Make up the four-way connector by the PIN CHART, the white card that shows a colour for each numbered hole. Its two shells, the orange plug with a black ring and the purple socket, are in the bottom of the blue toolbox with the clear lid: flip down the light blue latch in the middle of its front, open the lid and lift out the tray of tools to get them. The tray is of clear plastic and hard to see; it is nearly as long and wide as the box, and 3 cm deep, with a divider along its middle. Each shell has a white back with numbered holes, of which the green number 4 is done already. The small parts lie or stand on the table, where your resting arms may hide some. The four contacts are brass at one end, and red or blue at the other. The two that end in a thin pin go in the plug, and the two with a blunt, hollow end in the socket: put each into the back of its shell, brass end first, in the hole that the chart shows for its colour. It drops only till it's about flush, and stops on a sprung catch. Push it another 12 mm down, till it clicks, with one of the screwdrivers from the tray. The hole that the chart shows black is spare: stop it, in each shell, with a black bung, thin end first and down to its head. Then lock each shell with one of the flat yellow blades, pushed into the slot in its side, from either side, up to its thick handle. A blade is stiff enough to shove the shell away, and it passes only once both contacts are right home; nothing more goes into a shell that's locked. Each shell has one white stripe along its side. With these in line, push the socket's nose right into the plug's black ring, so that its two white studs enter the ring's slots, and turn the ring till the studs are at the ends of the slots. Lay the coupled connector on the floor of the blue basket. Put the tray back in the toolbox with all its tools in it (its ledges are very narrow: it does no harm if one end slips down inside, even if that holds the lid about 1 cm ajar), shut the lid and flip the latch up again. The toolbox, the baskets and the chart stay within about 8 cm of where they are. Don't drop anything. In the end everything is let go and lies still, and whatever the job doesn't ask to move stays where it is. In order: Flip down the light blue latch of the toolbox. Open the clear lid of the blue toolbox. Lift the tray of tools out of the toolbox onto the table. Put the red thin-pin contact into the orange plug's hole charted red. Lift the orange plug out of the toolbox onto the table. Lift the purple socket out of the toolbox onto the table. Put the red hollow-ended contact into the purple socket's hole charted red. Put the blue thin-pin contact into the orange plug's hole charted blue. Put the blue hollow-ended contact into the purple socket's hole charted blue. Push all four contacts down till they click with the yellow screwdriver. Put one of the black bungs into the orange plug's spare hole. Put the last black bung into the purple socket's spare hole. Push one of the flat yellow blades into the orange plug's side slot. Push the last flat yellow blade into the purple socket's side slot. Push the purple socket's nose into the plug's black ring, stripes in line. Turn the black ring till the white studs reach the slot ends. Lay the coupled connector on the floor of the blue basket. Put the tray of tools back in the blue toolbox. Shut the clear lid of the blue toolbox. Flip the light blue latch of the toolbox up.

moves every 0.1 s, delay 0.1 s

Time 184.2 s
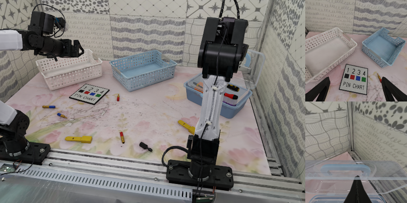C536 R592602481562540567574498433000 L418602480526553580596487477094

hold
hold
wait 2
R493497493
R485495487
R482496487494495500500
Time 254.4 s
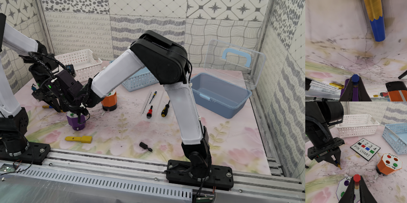C536 R430623431469540586593497536010 L405651442529594483549501587010

R497502500508500504491
R497509499505500502491
R498517498
R500524497
R501524496
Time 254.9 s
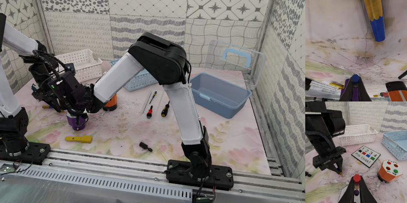C536 R429621432467531589594500535010 L405651442529594483549501587010

R501523496
R501522496
R501522496
R501521495500499497491
R501519496500499497491
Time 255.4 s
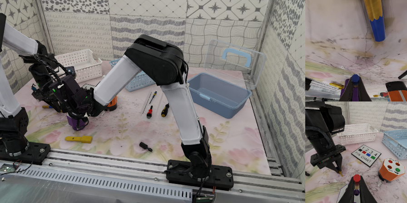C536 R429623432467531589594500535010 L405651442529594483549501587010

R501517496500499497491
R502518495500499497491
R502518495499499497491
R502516496499499497491
R500509497
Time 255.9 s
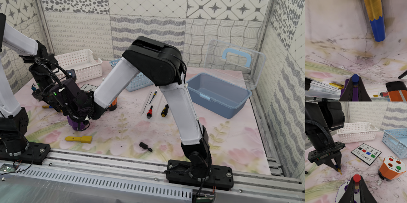C536 R429626432467532589594498535010 L405651442529594483549501587010

R499502499
hold
hold
hold
R500501498
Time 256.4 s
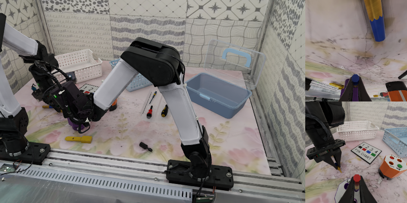C536 R429627431467532589593498536010 L405651442529594483549501587010

R500501497500500501491
R500501497
hold
hold
hold
hold
